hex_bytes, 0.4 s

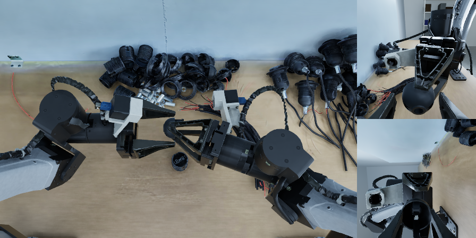R -6 501 166, -93 4 37, 3 100 -3, 37. L -18 508 173, 100 1 0, 0 -1 -100, 58. Camera 687, 0 93 35, 100 0 0

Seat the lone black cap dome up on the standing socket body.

800800800800800800A7684881B7E57FB7FF7FF636
